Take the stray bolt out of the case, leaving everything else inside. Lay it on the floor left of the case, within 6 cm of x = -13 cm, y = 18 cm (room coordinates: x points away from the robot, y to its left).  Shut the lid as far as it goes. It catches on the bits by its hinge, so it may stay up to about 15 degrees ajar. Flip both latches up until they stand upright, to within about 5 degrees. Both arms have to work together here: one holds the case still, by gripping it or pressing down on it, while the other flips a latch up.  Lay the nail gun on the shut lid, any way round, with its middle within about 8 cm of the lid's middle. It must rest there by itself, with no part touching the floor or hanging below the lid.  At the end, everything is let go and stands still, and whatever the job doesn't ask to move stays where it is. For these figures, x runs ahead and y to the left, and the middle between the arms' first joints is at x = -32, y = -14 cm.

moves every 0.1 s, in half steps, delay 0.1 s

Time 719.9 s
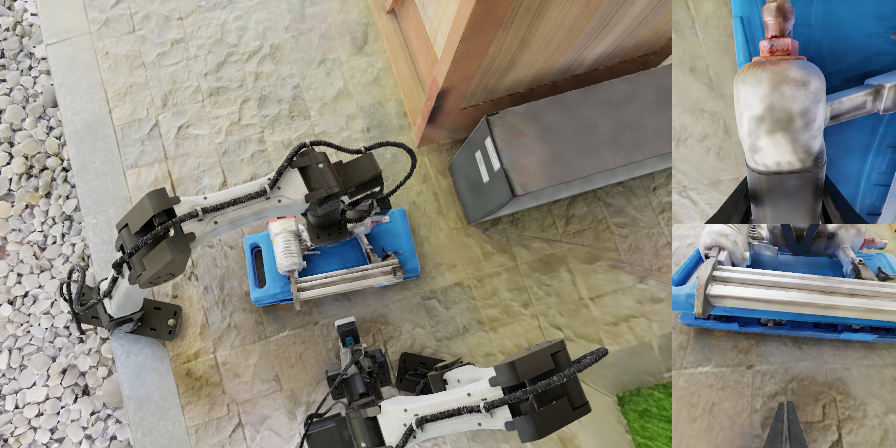C578 R504759258481568571596499527000 L495764303509598483521482404044

L513482477494502483490
L514486479493502485490
L514490479493504487490
L509496477492504490490
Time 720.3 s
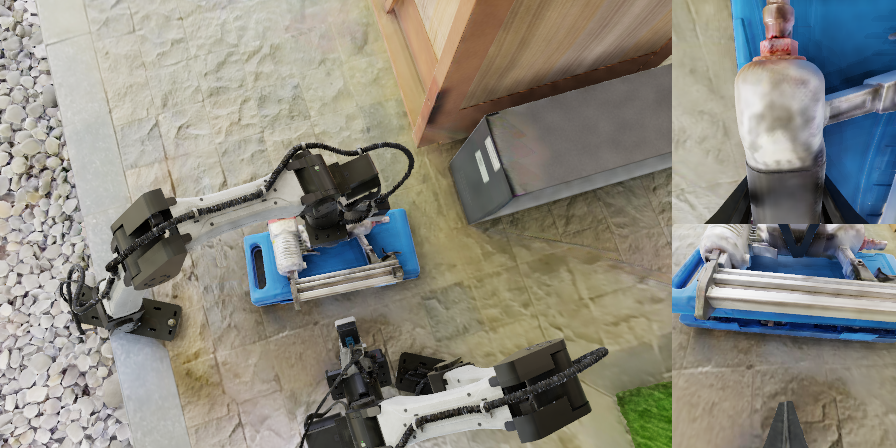C578 R504759258481568571596499527000 L495764303511598484521482404044

L509500477492504490490
L509506477492504490490
L509510477492504492490
L509508477492504492490
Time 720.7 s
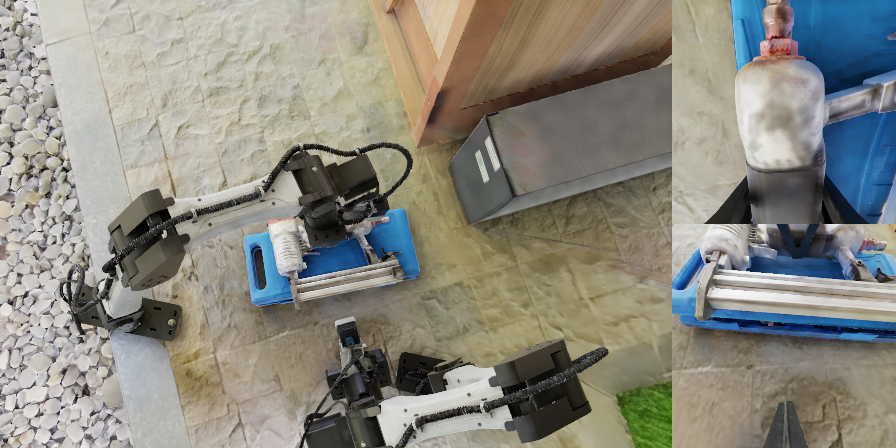C578 R504759258481568571596499527000 L495765303513598484521482404044

L510508479492504493490
L510508479492504493490
L509508477490504494490
L510508479492504493490
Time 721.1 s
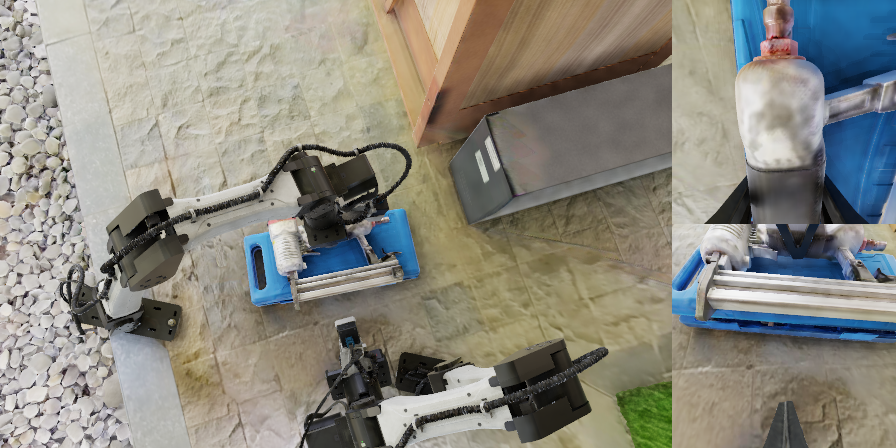C578 R504759258481568571596499527000 L495765303514598484521482404044

L510506479492504493490
L509508477490504494490
L510506479490504494490
L507504486490504494527
L503498493492504493527
L501480496492504492524
L500458498494504491500
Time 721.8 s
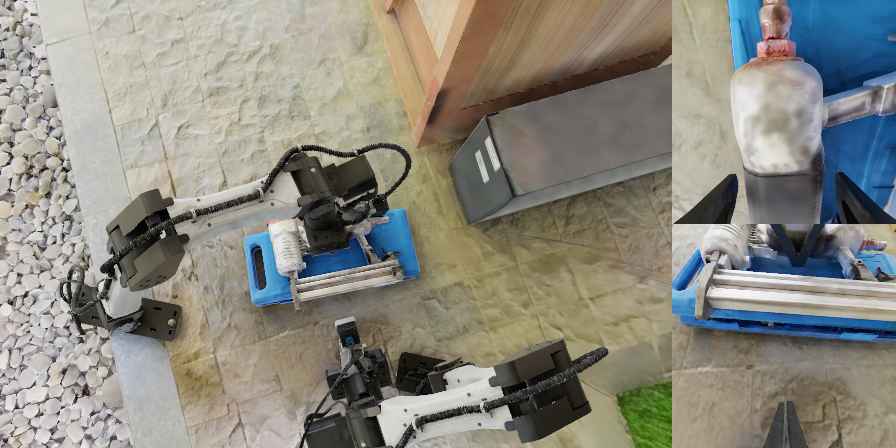C578 R504759258481568571596499527000 L495765303514598484520481404070

L496432501497506486500
L492404508500504482500
L479376507503504477500
L468354503504504472500
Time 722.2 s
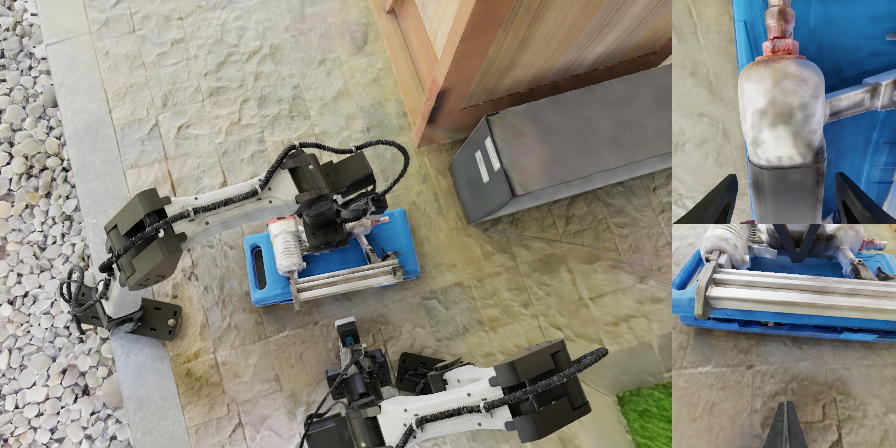C578 R504759258481568571596499527000 L495763304516597484520481404070

L456352495506506472500
L444366488505508474500
L447398483500508482500
L451428480497508488500
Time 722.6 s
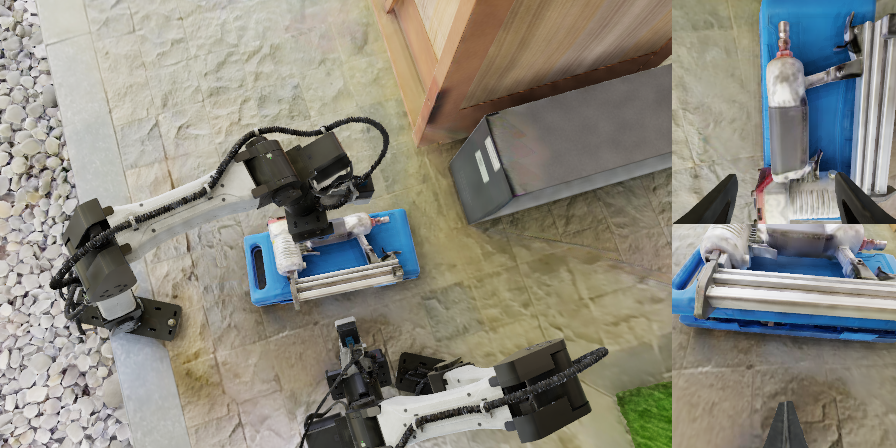C578 R504759257481568571596499527000 L491745306529595490518484403070

L465458479495508495500
L475472479495506497500
L479474480495506497500
L482472483495506495500
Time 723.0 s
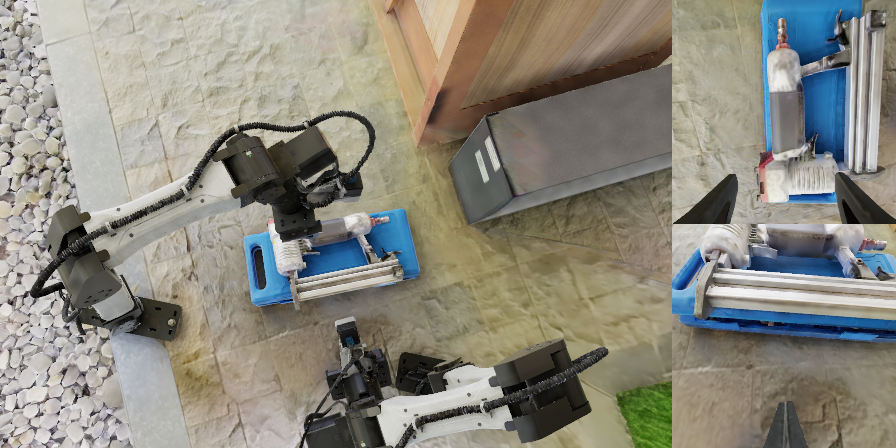C578 R504759257481568571596499527000 L487741306530595490517484403070

L484472483495506495500
L484472483497506495500
L484472485497506495500
L486470485496506493500
L486470485496506493500
L486470485496506493500
L486472485497504495500
L486470485497504495500
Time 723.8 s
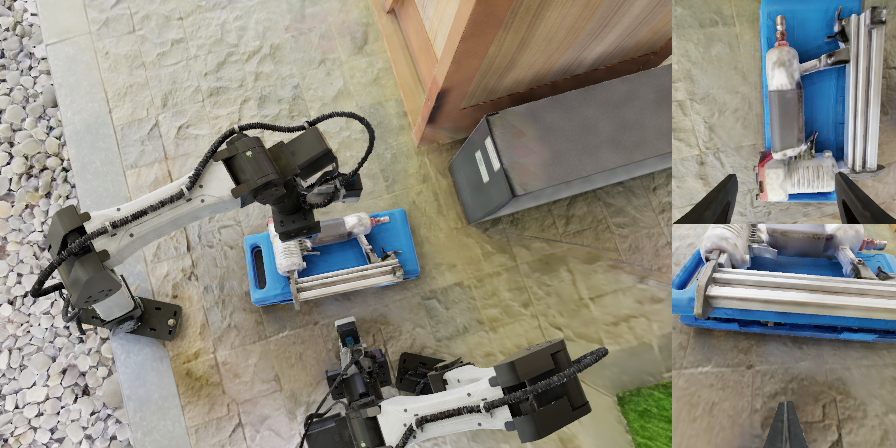C578 R504759257481568571596499527000 L487741305530595489517484403070

L487474487497504495500
L487476488497504495500
L490478490497504495500
L490478490497504495500
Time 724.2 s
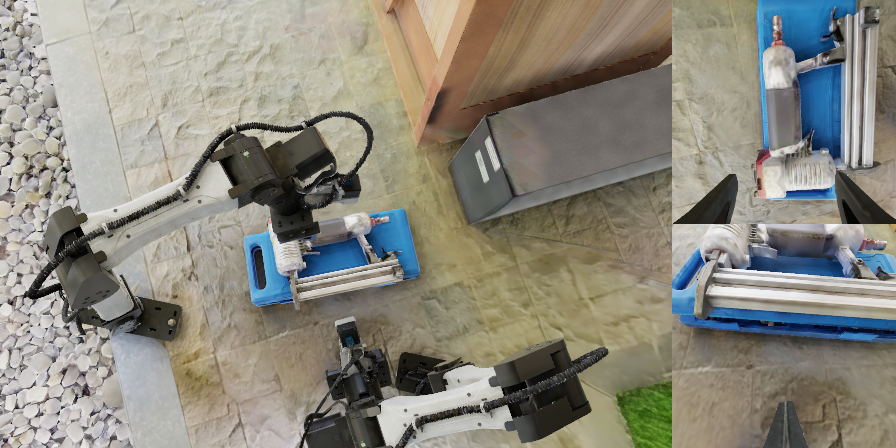C578 R504759257481568571596499527000 L487740305530595489516483403070

L490478490
L490478490
L490478490
L490478490
L490478490
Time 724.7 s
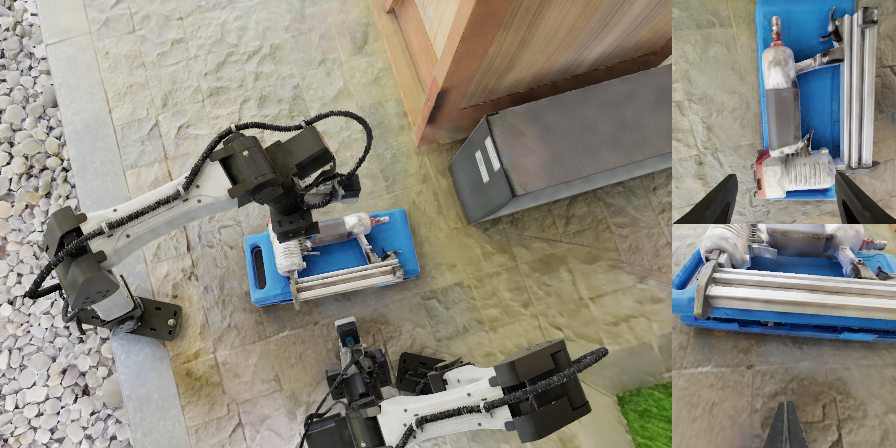C578 R504759257481568571596499527000 L486740305530594488516483403070

L490482492
L494488493
L497498497
L498504498
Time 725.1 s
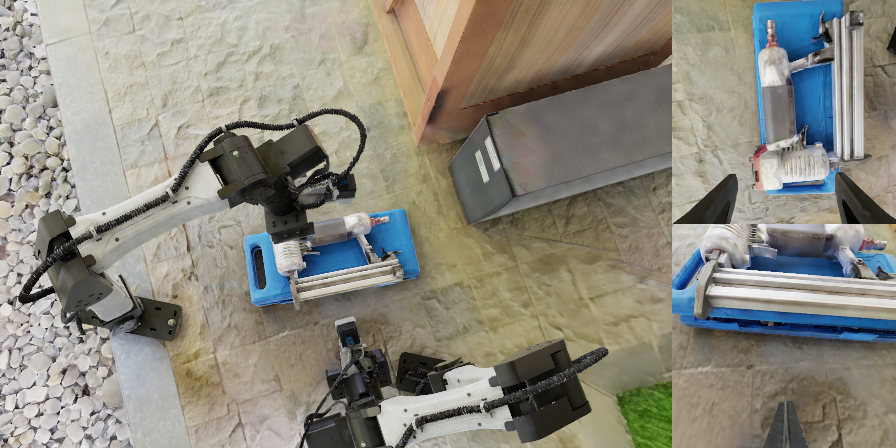C578 R504759257481568571596499527000 L485737304532594487514482403070

hold
hold
hold
hold
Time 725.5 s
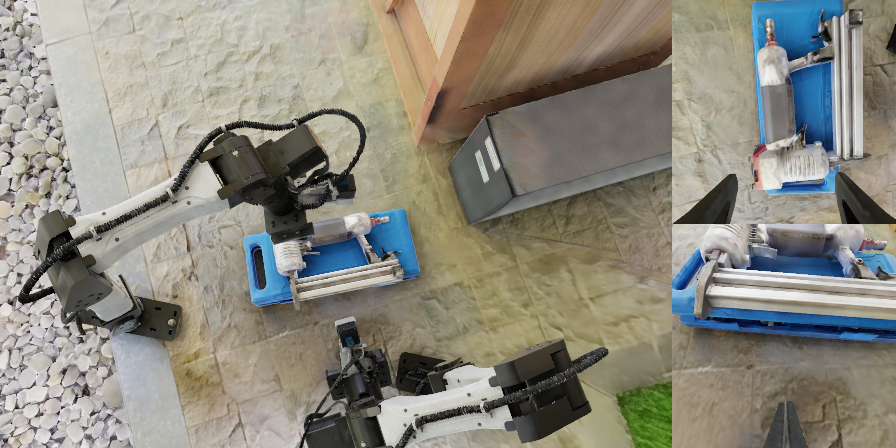C578 R504759257481568571596499527000 L485737304532594487514482403070

hold
hold
hold
hold
